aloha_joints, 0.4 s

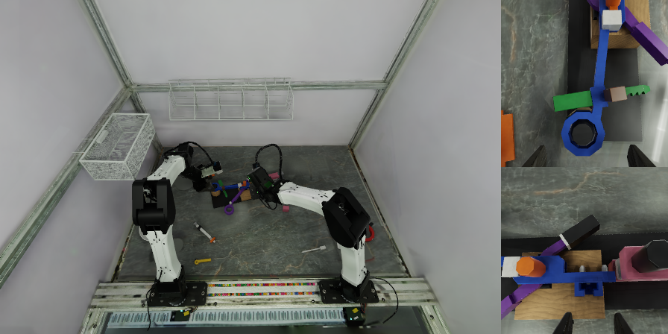R joints 44 116 81 -19 18 24, 406 6 86, 62 15 -77, 24 -97 0, 33. L joints 1 117 92 -54 30 74, 427 225 96, 16 -51 -85, -96 -26 -3, 65. Camera -114 58 871, 64 -2 -77, -2 -100 1
[0.012, 2.040, 1.601, -0.938, 0.530, 1.286, 0.70, 0.770, 2.018, 1.420, -0.339, 0.321, 0.416, 0.35]

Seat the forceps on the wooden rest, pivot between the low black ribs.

[0.022, 2.099, 1.656, -0.986, 0.502, 1.304, 0.71, 0.770, 2.018, 1.420, -0.339, 0.321, 0.416, 0.35]
